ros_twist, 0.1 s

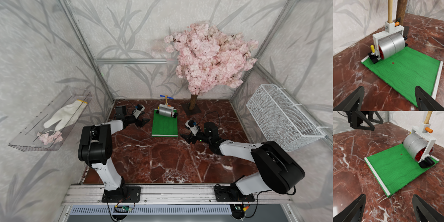R 330 -62 121, 53 75 -41, 82 -58 -1, 67. L 457 209 123, 52 -75 -41, -82 -57 1, 79. Camera -54 58 797, 64 0 -77, -1 -100 0

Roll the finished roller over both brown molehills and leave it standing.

finished: true
